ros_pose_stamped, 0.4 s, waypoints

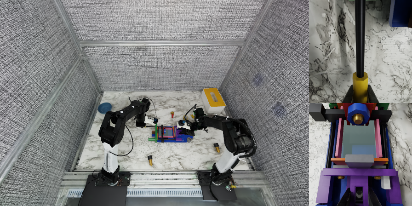R 291 -130 52, 2 73 -68, 100 -2 1, 22. L 344 151 49, 1 1 -100, -100 3 -1, 16. Camera -138 52 897, 64 0 -77, 0 -100 -1
right_pose: {position: {x: 0.2907, y: -0.1301, z: 0.0521}, orientation: {x: -0.652, y: -0.643, z: -0.288, w: 0.279}}
right_gripper: {position: 0.0219}
left_pose: {position: {x: 0.3438, y: 0.1515, z: 0.0486}, orientation: {x: -0.696, y: 0.718, z: 0.002, w: 0.006}}
left_gripper: {position: 0.0156}

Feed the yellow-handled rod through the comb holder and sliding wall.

right_pose: {position: {x: 0.2912, y: -0.1311, z: 0.0521}, orientation: {x: -0.652, y: -0.643, z: -0.288, w: 0.279}}
right_gripper: {position: 0.0000}
left_pose: {position: {x: 0.3431, y: 0.1522, z: 0.0478}, orientation: {x: -0.700, y: 0.714, z: -0.005, w: 0.003}}
left_gripper: {position: 0.0000}
